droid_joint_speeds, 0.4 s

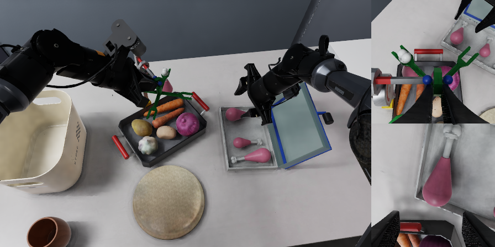R joints 4 117 -81 26 48 63, 444 -247 94, 28 30 -91, -94 -8 -32, 62. L joints -32 117 -105 -36 55 53, 434 -1 227, 29 -65 -70, -90 -43 3, 8. Camera 60 -30 639, 53 -7 -85, -14 -99 0

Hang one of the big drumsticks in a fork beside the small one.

[0.00, 0.00, 0.01, 0.00, -0.01, 0.01, 0.36, 0.00, 0.00, 0.00, 0.00, 0.00, 0.00, 1.00]
